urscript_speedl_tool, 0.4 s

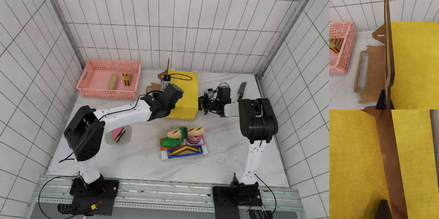R 151 794 587, -82 38 42, 32 93 -20, 0. L 4 676 543, 3 55 83, 99 7 -8, 2. Camera 856, 1 83 56, 100 -1 0

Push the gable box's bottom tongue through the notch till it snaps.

speedl(in_tool([0.031, 0.033, -0.102, -0.03, 0.01, 0.01]), a=5) # right
rq_move(255) # right
speedl(in_tool([0.001, 0.000, -0.002, 0.01, -0.01, -0.02]), a=5) # left
rq_move(255) # left
